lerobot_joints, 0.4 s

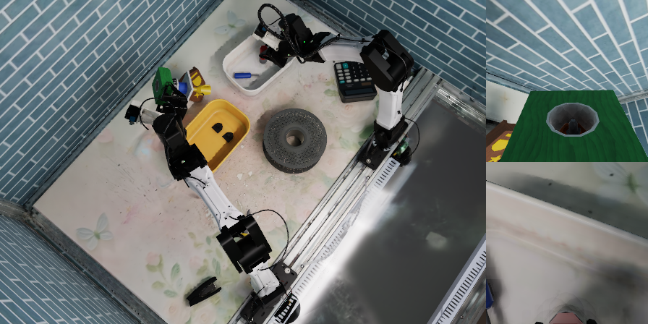R joints -3 108 63 -1 -12 -14, 484 -297 65, 68 18 -71, 26 -97 1, 26. L joints -17 112 93 4 19 -57, 551 73 278, 77 -58 -26, -10 -51 85, 72. Camera 72 344 1417, 17 -21 -96, -79 -62 0
{"right_j1.pos": -3.5, "right_j2.pos": 108.2, "right_j3.pos": 63.1, "right_j4.pos": -1.2, "right_j5.pos": -12.3, "right_j6.pos": -13.6, "right_grip.pos": 27, "left_j1.pos": -17.0, "left_j2.pos": 112.4, "left_j3.pos": 93.1, "left_j4.pos": 3.6, "left_j5.pos": 18.7, "left_j6.pos": -57.1, "left_grip.pos": 77}

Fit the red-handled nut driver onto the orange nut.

{"right_j1.pos": -3.5, "right_j2.pos": 103.6, "right_j3.pos": 67.3, "right_j4.pos": -9.3, "right_j5.pos": -12.4, "right_j6.pos": -13.6, "right_grip.pos": 0, "left_j1.pos": -26.8, "left_j2.pos": 103.5, "left_j3.pos": 83.0, "left_j4.pos": 9.7, "left_j5.pos": 5.3, "left_j6.pos": -46.0, "left_grip.pos": 33}
